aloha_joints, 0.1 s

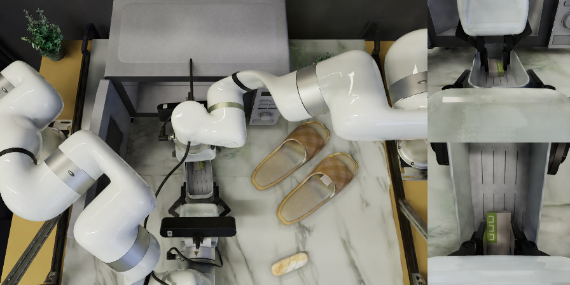R joints 4 45 -98 1 53 88, -40 97 26, 0 -2 -100, -9 100 -2, 27. L joints -42 61 -101 50 107 -150, -118 90 37, 99 1 -17, 1 -100 0, 73. Camera -321 50 972, 33 0 -94, 0 -100 0
[-0.726, 1.062, -1.768, 0.877, 1.871, -2.627, 0.82, 0.076, 0.781, -1.711, 0.009, 0.931, 1.541, 0.31]

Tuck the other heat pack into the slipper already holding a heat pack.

[-0.726, 1.062, -1.768, 0.877, 1.871, -2.627, 0.56, 0.076, 0.763, -1.714, 0.009, 0.954, 1.541, 0.14]
